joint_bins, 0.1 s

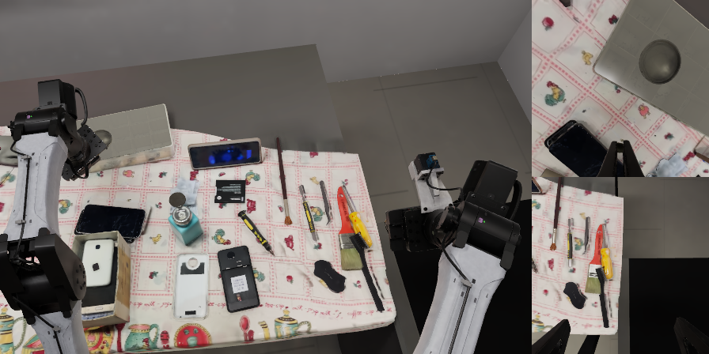R joints -37 72 73 -67 -17 -34, 253 -359 224, 48 0 -88, 0 -100 0, 94. L joints 1 138 134 -70 -3 -35, 534 246 116, 29 6 -96, 57 -81 12, 7. Camera -9 -51 958, 47 -8 -88, -16 -99 0

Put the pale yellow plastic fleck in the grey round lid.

128 128 128 128 128 128 255 128 128 126 139 129 139 5
